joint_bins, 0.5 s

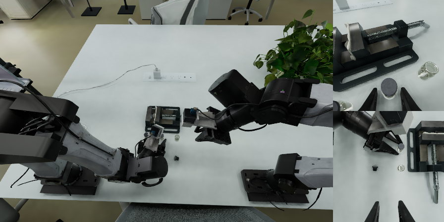R joints 57 68 48 -43 -16 -29, 113 -87 135, 0 52 -85, 100 -1 -1, 29. L joints -89 107 27 27 -53 -45, 143 46 13, 81 -34 -48, -40 -92 -2, 36. Camera -83 5 563, 56 3 -83, 3 -100 -1

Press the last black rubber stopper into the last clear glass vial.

128 128 128 128 128 128 78 116 76 139 42 122 112 99
